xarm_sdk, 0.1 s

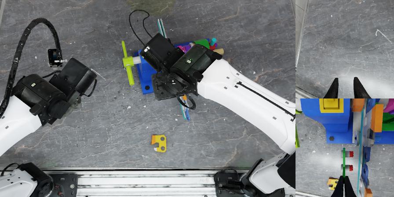R 262 -60 143, 24 8 -97, 21 -98 -3, 4. L 241 241 153, 42 33 -84, 19 -94 -27, 26. Camera 3 6 815, 32 -1 -95, -1 -100 1
right.set_servo_cartesian([262.0, -60.2, 142.6, -178.5, -14.2, 11.8])
right.set_gripper_position(32)
left.set_servo_cartesian([241.1, 241.4, 153.2, -161.9, -27.6, 2.9])
left.set_gripper_position(232)

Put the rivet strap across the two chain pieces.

right.set_servo_cartesian([263.8, -76.7, 146.6, -180.6, -14.5, 12.8])
right.set_gripper_position(0)
left.set_servo_cartesian([241.1, 241.5, 153.1, -161.8, -27.5, 2.8])
left.set_gripper_position(231)
